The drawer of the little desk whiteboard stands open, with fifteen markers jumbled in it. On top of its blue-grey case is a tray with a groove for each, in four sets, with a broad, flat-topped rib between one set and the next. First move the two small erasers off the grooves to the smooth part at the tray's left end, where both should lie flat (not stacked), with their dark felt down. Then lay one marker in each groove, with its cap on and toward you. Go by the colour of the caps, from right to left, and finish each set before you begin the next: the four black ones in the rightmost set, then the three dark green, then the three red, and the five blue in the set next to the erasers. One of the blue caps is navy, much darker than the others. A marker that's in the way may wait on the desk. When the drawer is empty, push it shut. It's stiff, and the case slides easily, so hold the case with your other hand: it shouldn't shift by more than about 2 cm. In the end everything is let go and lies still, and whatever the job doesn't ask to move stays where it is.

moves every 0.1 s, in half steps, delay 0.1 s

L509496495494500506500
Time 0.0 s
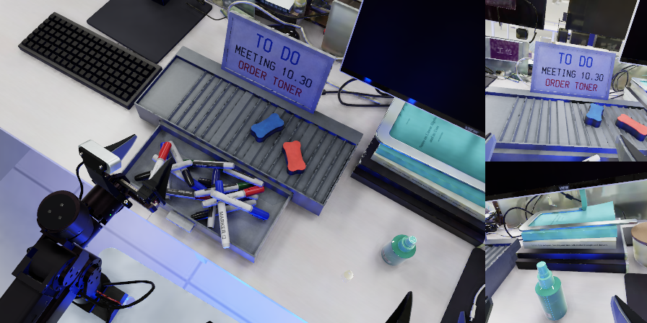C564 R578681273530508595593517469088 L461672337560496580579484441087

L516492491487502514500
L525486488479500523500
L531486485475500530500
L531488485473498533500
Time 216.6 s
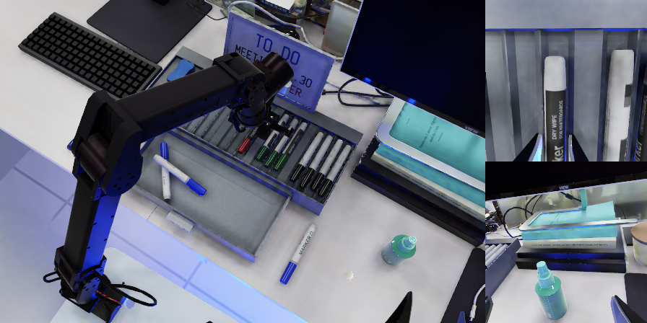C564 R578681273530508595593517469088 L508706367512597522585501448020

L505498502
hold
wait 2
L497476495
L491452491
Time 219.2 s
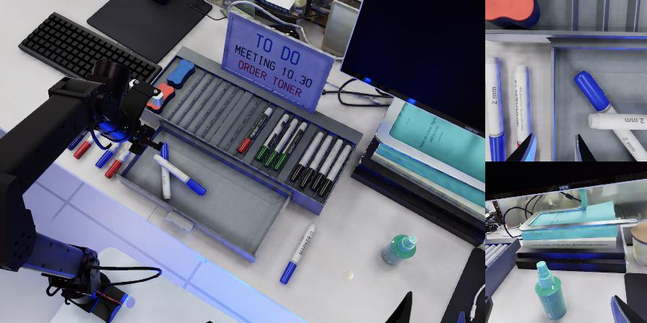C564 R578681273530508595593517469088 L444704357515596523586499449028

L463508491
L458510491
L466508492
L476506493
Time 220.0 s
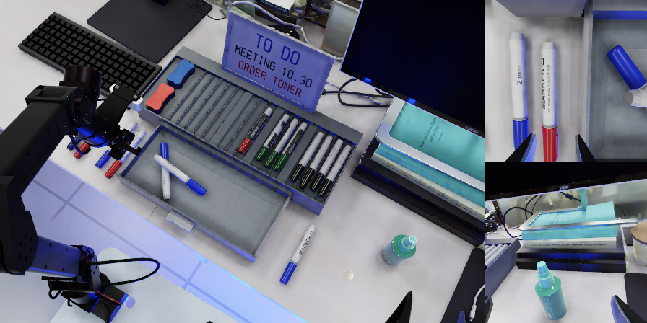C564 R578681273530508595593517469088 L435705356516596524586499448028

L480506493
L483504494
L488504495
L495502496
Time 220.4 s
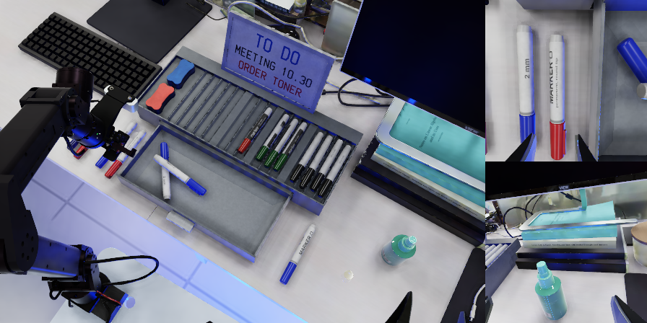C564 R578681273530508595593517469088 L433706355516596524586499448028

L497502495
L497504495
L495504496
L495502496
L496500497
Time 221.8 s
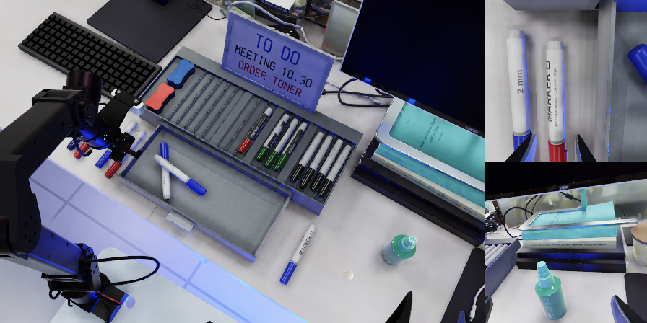C564 R578681273530508595593517469088 L434714358515596522585499447028

L507536517
L505526513
L504522511
L504514507501498502478
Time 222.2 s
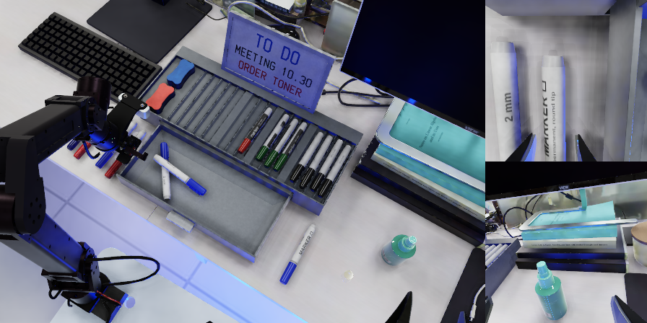C564 R578681273530508595593517469088 L435720360515596523585499447028

L502506503501498502478
L501502502501498502489
L501502502500498500494
L501502502502498499493
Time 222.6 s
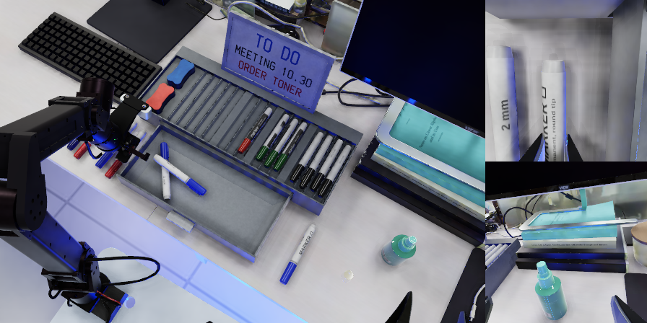C564 R578681273530508595593517469088 L435721361514596523585500448014

L501502502502500499493
L501484502
L501468502
L510436501
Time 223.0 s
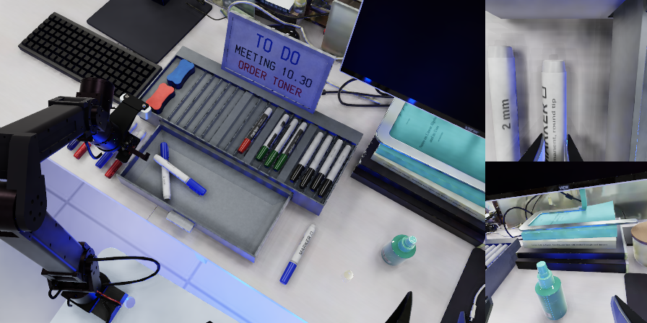C564 R578681273530508595593517469088 L435719361514596524585500448014

L519418501
L536420498
L546432497
L532462496
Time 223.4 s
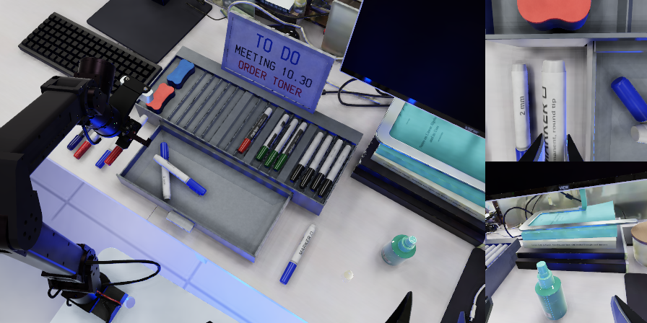C564 R578681273530508595593517469088 L442704362515596524585501447014

L510484497
L498496497
hold
hold
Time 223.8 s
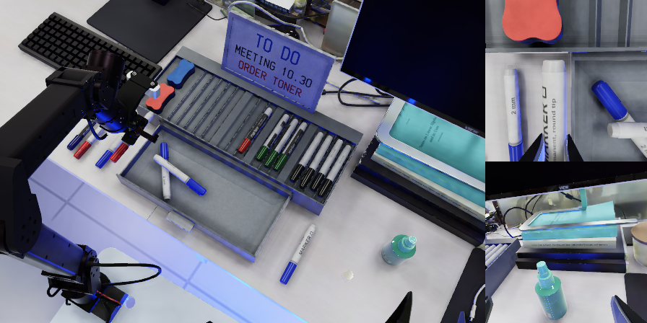C564 R578681273530508595593517469088 L443703362514596524585500447014

hold
hold
hold
hold
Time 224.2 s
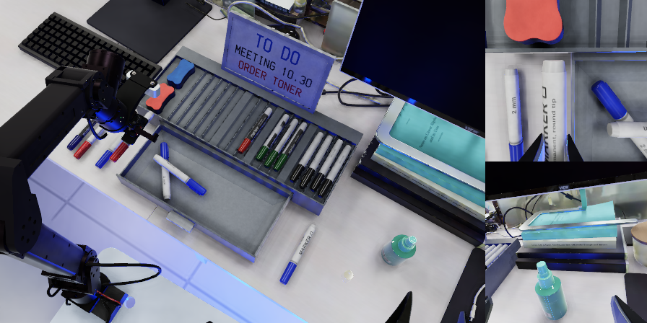C564 R578681273530508595593517469088 L443702362514596523585500447014

L527496503
L554494507
L574492509
L575492511
L575492511
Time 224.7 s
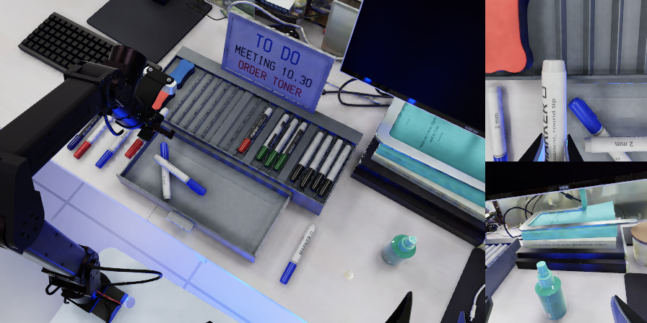C564 R578681273530508595593517469088 L455700364515596524584501447014

L547496506
L547498506
L558494509
L577492510497498499490
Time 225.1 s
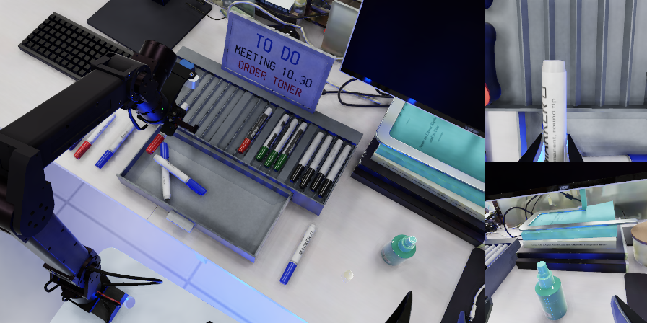C564 R578681273530508595593517469088 L464699365514596524585501447014

L549496505
L547498506
L558494506
L576492508
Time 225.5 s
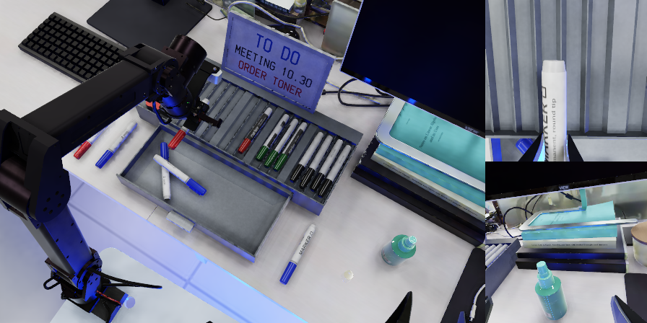C564 R578681273530508595593517469088 L477697368514596523585500448014

L548496503
L545498507
L558494509
L576492508
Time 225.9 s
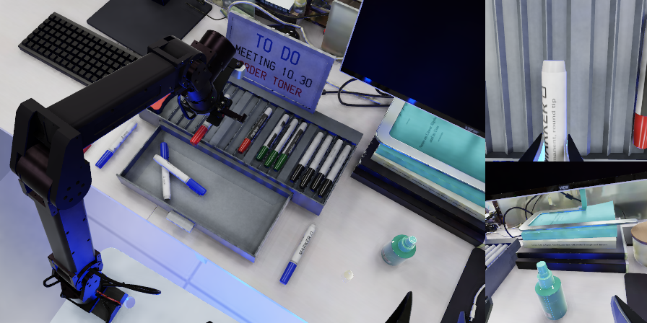C564 R578681273530508595593517469088 L489696370514596524585500448014

L549496502
L544502505
L548506508
L554508507
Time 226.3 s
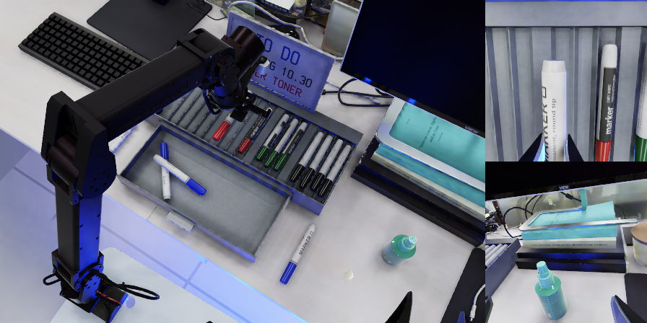C564 R578681273530508595593517469088 L500695371514596523585500448014

L532506500
L514516501
L505526502
L508532502
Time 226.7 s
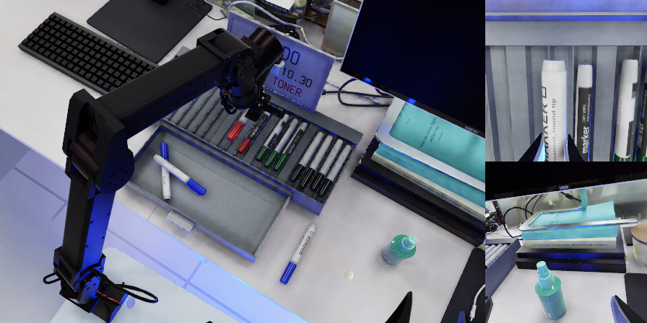C564 R578681273530508595593517469088 L504698371514596523585500448014

L507528501
L506520503
L504518503
L503518501
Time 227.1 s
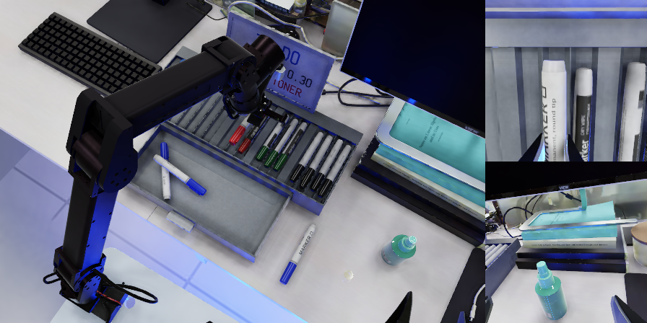C564 R578681273530508595593517469088 L505701371514596522585500448014

L501520502
L501518502
L501514502500502500514
L501508502500502500506
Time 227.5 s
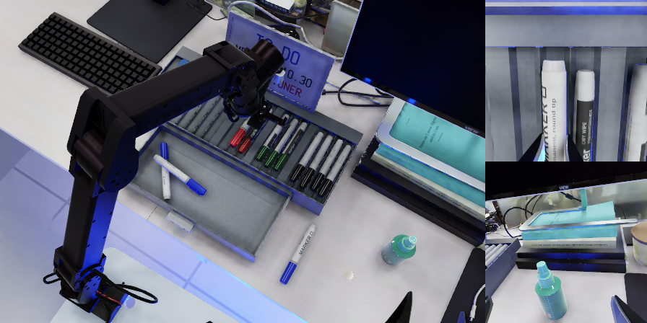C564 R578681273530508595593517469088 L505704371514596522586500448016

L501504502
L500504500
L500504500
L500504500
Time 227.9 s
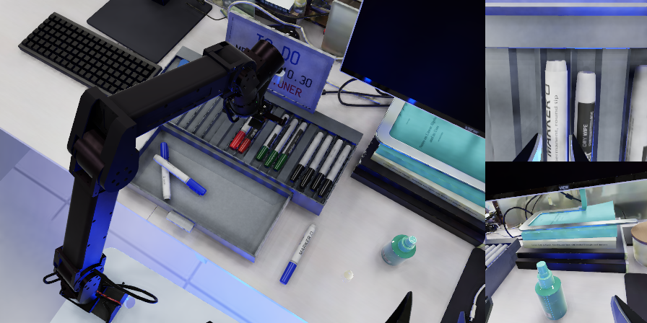C564 R578681273530508595593517469088 L505704371514596523586500448020

hold
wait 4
L495476496
L489452492
L459454493498500501506
